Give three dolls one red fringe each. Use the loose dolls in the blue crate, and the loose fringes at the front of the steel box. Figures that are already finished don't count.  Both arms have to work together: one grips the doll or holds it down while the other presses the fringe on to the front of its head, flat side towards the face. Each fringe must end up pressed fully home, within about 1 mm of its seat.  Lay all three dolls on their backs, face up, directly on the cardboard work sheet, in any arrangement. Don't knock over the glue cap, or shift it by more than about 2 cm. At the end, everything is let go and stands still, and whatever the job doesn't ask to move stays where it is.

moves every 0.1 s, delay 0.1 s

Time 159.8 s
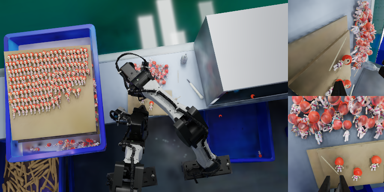C576 R501833336502599513599500486014 L503846324514560579511420559000

R503519491492499500500 L497500515503498498500
R503520491492499499500 L497500515503498499500
R503519492492499499500 L497497514503498499500
R502518492493499500500 L498495513503498499500
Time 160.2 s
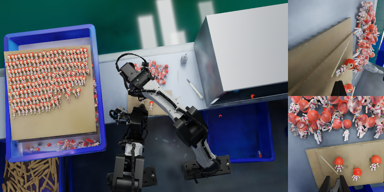C576 R502834336502599512599500486014 L503848325515560579510420559000

R502516492493499500500 L497493513504498499500
R502515492493499500500 L497493512503498499500
R502515493493499500500 L497494512503498499500
R502514494494499500500 L498495511
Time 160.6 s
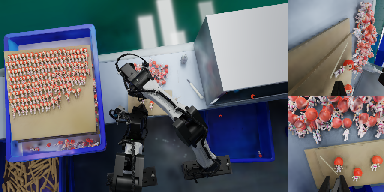C576 R502835335502599510599499486014 L503847326515559580510419558000

R502510495496499500500 L499496509
R500504497 L499497505
L499499502
R498498501
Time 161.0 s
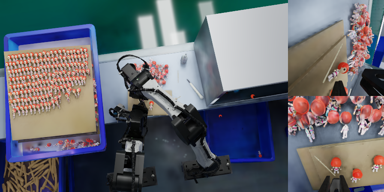C576 R502838334503600506599498487014 L503846328515557581509418556000

R499498501
R499498501
hold
R501503502500501500500 L500502502499500501500
R502507502499503499500 L501504503498500500500
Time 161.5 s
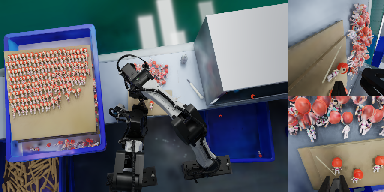C576 R502838334502600506599499487014 L503846328515557581508418556000

R503510502498503499500 L501506503
R504513502497504498500 L501507501497500500500
R503511502497504499500 L501506500
R502509502498504499500 L501505500
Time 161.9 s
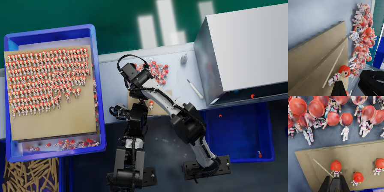C576 R503841335503600504599497486014 L503848329514558580508419558000

R500507501499504499500 L501506499497500501500
R499506501499504499500 L501507498497500501500
R499507501499504499500 L500505499
R499506502499504500500 L500506497
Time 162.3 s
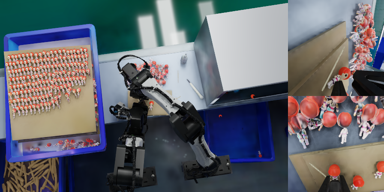C576 R503843334505600503599496485014 L503848330514559580508419558000

R499504502500503500500 L500506496
R498502502500503500500 L500504497
R499501502500503500500 L500504497
R499501502500503500500 L500504497
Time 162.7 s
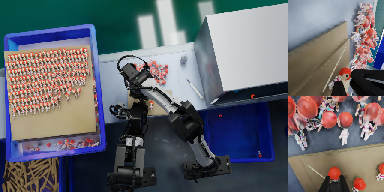C576 R503844335505600502599495485014 L503849330514559579508419559000

R499500502500503500500 L500504497
R499500502500503500500 L499504497
L499504497
R499499502 L499504497
R500498501 L499504497
L499504497
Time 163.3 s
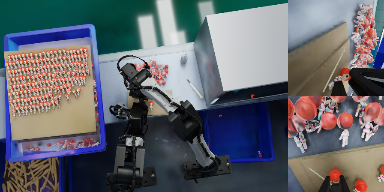C576 R503845335505600502598495483014 L503849330514559579508419559000

L500504497
L500503497
L500503497
L500503497
R501500499 L500503497
R502501499 L500503497
R502502499499500500500 L500503497
R502503499 L500503498
R501503499499495499500 L500503498
R501503498498488499500 L500503498
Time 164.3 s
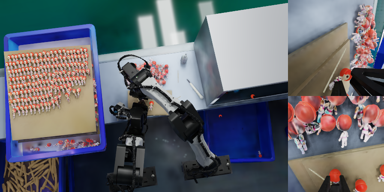C576 R503844335505600502598496482014 L502849330514559579508419559000

R500504498498483499500 L500503498
R500503498498479499500 L500503498
R501503498498483499500 L500502498
R501503498498488499500 L500503498
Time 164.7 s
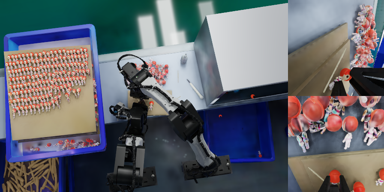C576 R503845335505600502600496493014 L502849330514559579508419559000

R501504498499492499500 L500502498
R501504498499495499500 L500502498
R501504498499496499500 L500502498
R501504498499497499500
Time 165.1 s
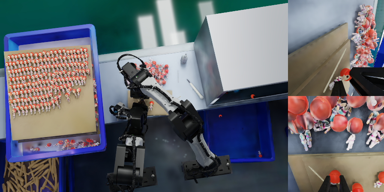C576 R503845336505600502600495499014 L502849330514559579508419559000

R501504498499497499500
R501504498499497499500
R501503498
R501503498
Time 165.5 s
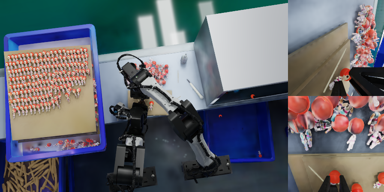C576 R503845336505600502600495501014 L502849330514559579508419559000

R501503498
R501503498
R501503498
R501503498
R501503498
R501503498
R501502499
R501502499
R502502499
R501502499
R501502499
R501503499
R501504499
R501504499
R501504499
R501504499
R501504499
R501504499
R501504499
R501504499
R501504499
R502504499
R501504499
R501504499
R501504499
R502504499
R501500499
R501498499
R501493499501499500500 L500498500
R501488499502499501500 L500496500
R501481499503498502500 L500490498
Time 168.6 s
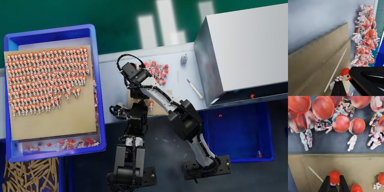C576 R503845336505600502600495502014 L502849330514560579508420559000

R502474499504497503500 L500484497
R509471497509500502500 L501476488
R516467496514504502500 L503465484504501499500
R517465495518507502500 L503459482507501499500
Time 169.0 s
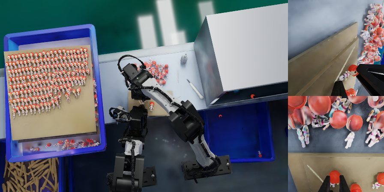C576 R505845334505600502600495503014 L502849324514565575509424564000

R511463500521509504500 L502462485506500499500
R501462506523509506500 L501470486504500499500
R494462512521507508500 L500479492503499500500
R491462515520507509500 L499480495504498499500
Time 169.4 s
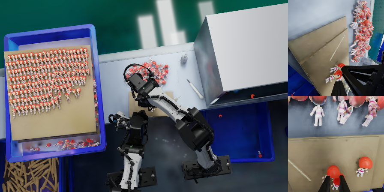C576 R513844327511599509599490497014 L503840316515563576510423563000

R491463515519506509500 L499480497505498499500
R493464513518506508500 L499476500507498498500
R492464513517505508500 L499474503508498498500
R491464514516505508500 L500475504508498498500
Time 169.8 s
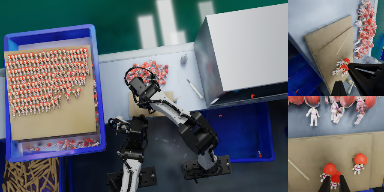C576 R514843327511598516599490493014 L503839311514566574511425565000

R492464513516505508500 L500475505508498498500
R492464512516504508500 L500474506509498498500
R492464512516504508500 L500473507509498497500
R490464513515504508500 L500474510509498497500
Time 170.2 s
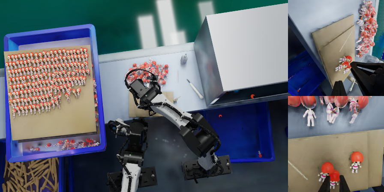C576 R515842326512597520599490490014 L502838308514567573511426566000

R490466514513503508500 L501475512509498497500
R490467514512502508500 L501474515510498497500
R490467513512502508500 L501473516511498497500
R490467513512502508500 L501471517512498497500
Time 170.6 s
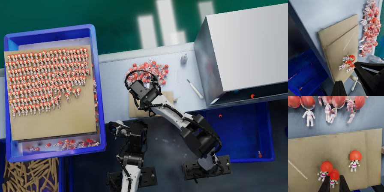C576 R515841326512597523599491488014 L502839306514569571512427568000

R491470511510502507500 L501471518512498497500
R493477509507501506500 L501472518512498497500
R495487506504501503500 L501475517511498498500
R496493504 L501477515510499498500
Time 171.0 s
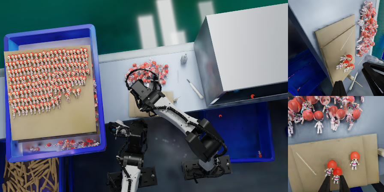C576 R514835328507595530599497487014 L502837307514566574510425566000

R496496503 L501483511507499499500
R497496503 L501490506504500499500
R498498501 L500496503
hold
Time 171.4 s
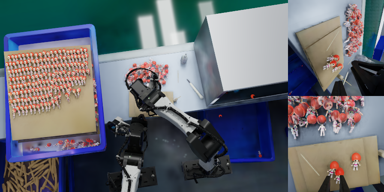C576 R513834329506595531599498486014 L502832311514560579508420560000

hold
L500502499
L500502499
L501502499
L501502499
L501502499
L501502499
L502502499
L501502499
hold
R503502499496496501512 L506506503501505500500
R505502498493493501512 L513511507502510500500
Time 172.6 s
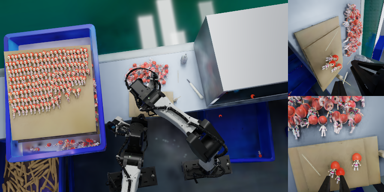C576 R513834329506595531599499486016 L502832311514560579508420559000

R503504497488489502507 L516517516503516500500
R502505496485486501500 L515523519504520500500
R502506495487488500500 L511517515505516500500
R501516492486489499500 L510511513507516500500
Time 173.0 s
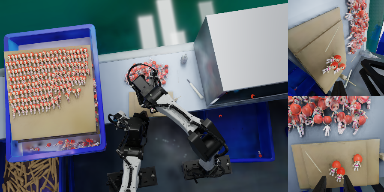C576 R512831331500596527600502495025 L505840316524563574515422561000

R502524490485490497500 L510505513510515499500
R503525492486491497500 L507511512507514500500
R503521494488493497500 L507510508506512500500
R504518494490495498500 L507505506506509500500
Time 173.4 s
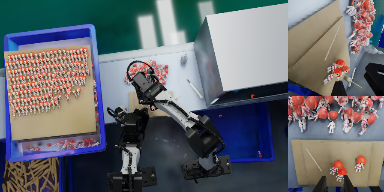C576 R511835330499598519600500503025 L507843320534559573521420556000

R504517494492496499500 L506503505506506500500
R505518493493497498500 L505505504504504500500
R506519494493498498500 L504507503503503500500
R506521494493499498500 L504508502
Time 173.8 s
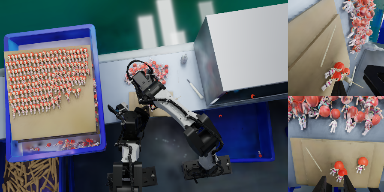C576 R511835330499598517600500505025 L508844322536557574522418552000

R506522494493499498500 L504507502
R506521494494499499500 L504505501
R506519494494499499500 L503503499
R506519493494499498500 L503501498
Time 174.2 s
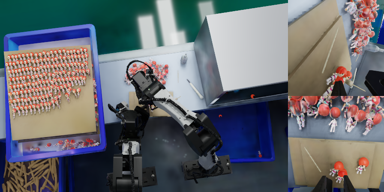C576 R511836330499599516600500505025 L508846324537556574522417551000

R506518494494499499500 L503502497
R506518494494499499500 L503503496
R505516495495499499500 L503503496
R503510497497499499500 L503504496
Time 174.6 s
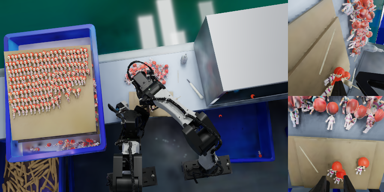C576 R512840329501599512600499505025 L508845324537555575523416550000

R499504499 L503504495
L502505495
L501504495
L501503497
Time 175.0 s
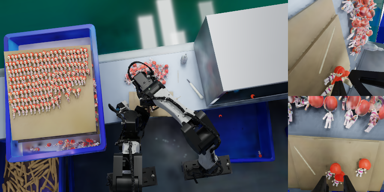C576 R512841329501599511600499506025 L509846324537555575523416550000

L500502498
hold
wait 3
R501503501498503499500 L500502501498500500500
R501506502497505498500 L501504502496500500500
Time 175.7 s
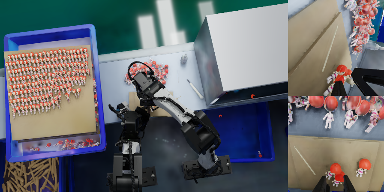C576 R512841329501599511600499506025 L509846323538555574523417550000

R501507503497506498500 L501505503495500500500
R499504504498506500500 L501505504496500500500
R499501504500505501500 L501504505
R499498504500504501500 L500503504
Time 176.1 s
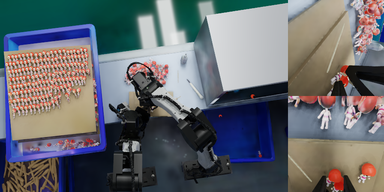C576 R512845328503600508600496504025 L509849323538558572524419553000

R499499504500504501500 L500500505
R499500504501504501500 L500499506
R499499505501504502500 L500498506
R499498505501503502500 L500498505
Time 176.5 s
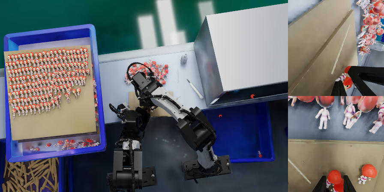C576 R512846328504600508600496504025 L509850323538558572524419553000

R499498504501503501500 L500498505
R499498503500503501500 L500498504
R499498503500503501500 L500498504
R499498503500503501500 L499499503
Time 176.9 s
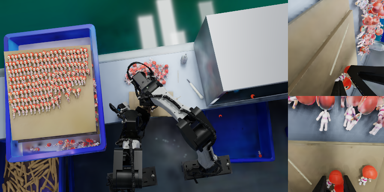C576 R512846329503600508600496504025 L510849323538558572524419553000

R499497503 L499500502
R499496503
R499497502 L499502499
R499498501 L499502499
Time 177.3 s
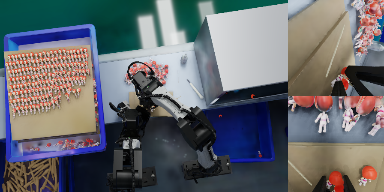C576 R512846330502600508600497501025 L510849324538558572524418553000

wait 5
L500501500500500500509
R501501499
R501501499500500500495
R501501499500500500495
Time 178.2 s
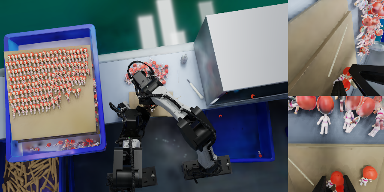C576 R512846330502600508600498501023 L510849324538558572524419553000

R501501499500500500495
R501501499500500500495
R501501499500500500495
R500501499500499500495
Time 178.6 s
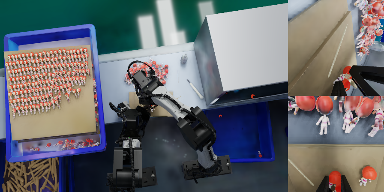C576 R512846330502600508600498501017 L510849324538558572524419553000

R500501498500499500495
R500501499500499500495
R500501499500499500495
R500501498500499500509
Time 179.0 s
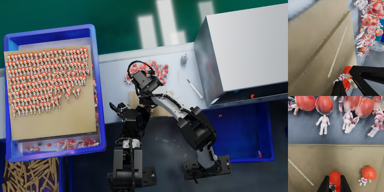C576 R512846330502600508600498501016 L510849324538558572524419553000

hold
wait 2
R501501499500504500500
R500501500500508500500
R500502500500508500500
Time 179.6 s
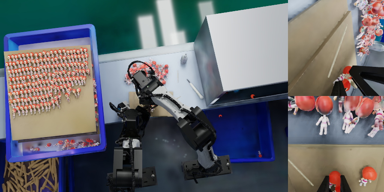C576 R512846330502600508600498500016 L510849324538558572524419553000

R501502500500506500500
R501502500500504500500
R501502500500503500500
R500502500
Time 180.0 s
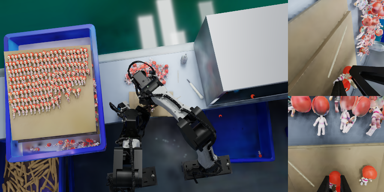C576 R512846330502600508600498496016 L510849324538558572524419553000

R500502499
R500502499
R501502500
R501502500
